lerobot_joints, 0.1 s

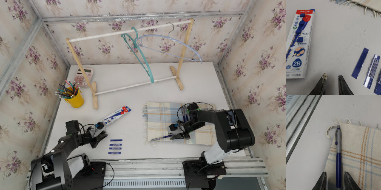R joints 8 94 34 -39 -51 -99, 166 -149 37, -20 76 -62, 97 24 -2, 30. L joints 17 63 10 -19 49 66, 184 229 32, 42 -65 -63, -84 -55 1, 21. Camera -129 -7 923, 54 1 -84, -1 -100 -2
{"right_j1.pos": 7.7, "right_j2.pos": 93.6, "right_j3.pos": 33.8, "right_j4.pos": -38.6, "right_j5.pos": -51.2, "right_j6.pos": -99.2, "right_grip.pos": 32, "left_j1.pos": 17.2, "left_j2.pos": 63.5, "left_j3.pos": 10.4, "left_j4.pos": -19.4, "left_j5.pos": 48.7, "left_j6.pos": 65.7, "left_grip.pos": 23}

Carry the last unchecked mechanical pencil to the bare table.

{"right_j1.pos": 7.7, "right_j2.pos": 94.5, "right_j3.pos": 32.9, "right_j4.pos": -35.3, "right_j5.pos": -51.4, "right_j6.pos": -97.6, "right_grip.pos": 32, "left_j1.pos": 17.2, "left_j2.pos": 63.5, "left_j3.pos": 10.4, "left_j4.pos": -19.4, "left_j5.pos": 48.7, "left_j6.pos": 65.7, "left_grip.pos": 24}
